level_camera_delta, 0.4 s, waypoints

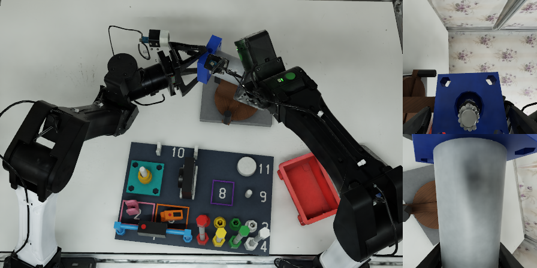R 122 832 436, -3 84 55, 37 -50 78, 57. L 6 835 478, 92 -1 39, -1 -100 1, 90. Camera 990, 1 94 34, 100 -1 0

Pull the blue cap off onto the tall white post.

R500500500500500500459 L509502503497500501501
